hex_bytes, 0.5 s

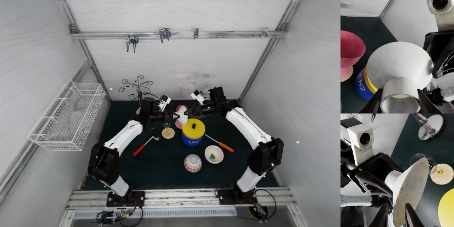R 93 594 495, -89 44 11, 44 78 45, 26. L 30 625 501, 91 32 27, 42 -66 -63, 44. Camera 888, 0 77 64, 100 0 0

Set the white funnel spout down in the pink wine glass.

8017F57FE7F67F47FAD53800800800800800800992
